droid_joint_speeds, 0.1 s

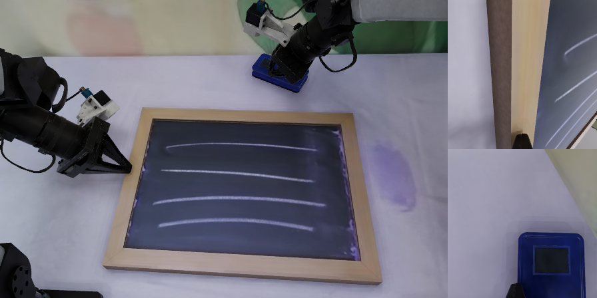R joints 24 128 96 -31 -19 -34, 461 -47 36, 26 47 -84, 88 -48 1, 0. L joints 5 96 45 -45 44 8, 235 214 28, -2 -69 -72, -1 -72 69, 0. Camera -72 14 534, 57 5 -82, 4 -100 -3

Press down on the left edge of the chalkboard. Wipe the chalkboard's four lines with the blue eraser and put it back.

[0.05, -0.19, 0.13, -0.31, 0.09, 0.16, 1.00, 0.00, 0.00, 0.00, 0.00, 0.00, 0.00, 1.00]
